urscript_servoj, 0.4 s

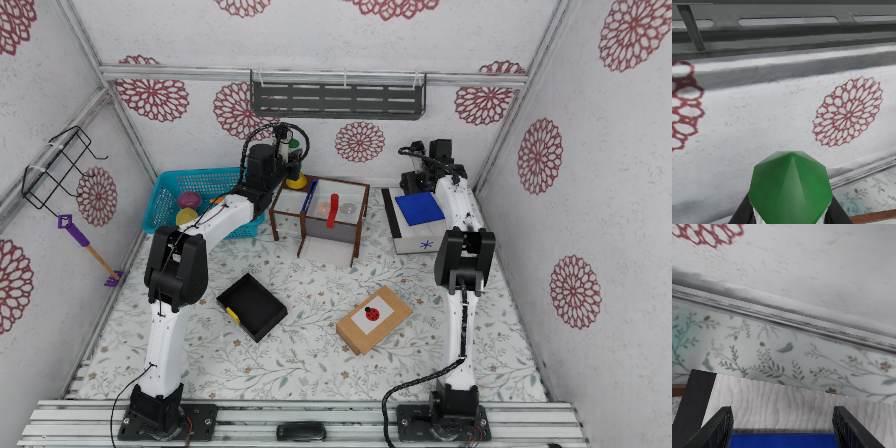R joints -4 143 138 -44 -13 -14, 640 -306 140, 66 18 -73, 27 -96 0, 63. L joints -21 132 111 13 -1 0, 639 56 259, 93 -35 -13, -36 -93 0, 32. Camera -147 -51 881, 64 -1 -77, 0 -100 2
servoj([-0.0637, 2.5030, 2.4095, -0.7695, -0.2235, -0.2426]) # right
rq_move(79) # right
servoj([-0.3650, 2.3048, 1.9370, 0.2278, -0.0167, -0.0035]) # left
rq_move(167) # left

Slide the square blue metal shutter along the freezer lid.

servoj([-0.0638, 2.5135, 2.4109, -0.7637, -0.2137, -0.2391]) # right
rq_move(77) # right
servoj([-0.3650, 2.3127, 1.8963, 0.2823, -0.0165, -0.0051]) # left
rq_move(204) # left
